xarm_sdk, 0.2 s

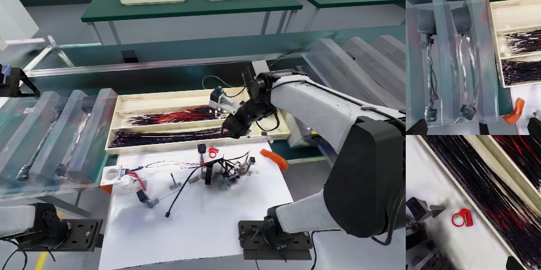R 295 -187 148, 20 41 -89, 84 -53 -6, 55. L 273 356 322, 47 0 -88, -1 -100 0, 95. Camera -65 -108 607, 59 0 -81, 0 -100 0
right.set_servo_cartesian([294.6, -187.4, 148.0, -176.0, -27.0, 55.9])
right.set_gripper_position(494)
left.set_servo_cartesian([272.7, 355.7, 321.8, -179.7, -28.1, -0.5])
left.set_gripper_position(850)

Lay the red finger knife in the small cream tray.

right.set_servo_cartesian([294.3, -164.2, 123.1, -175.7, -28.7, 63.6])
right.set_gripper_position(488)
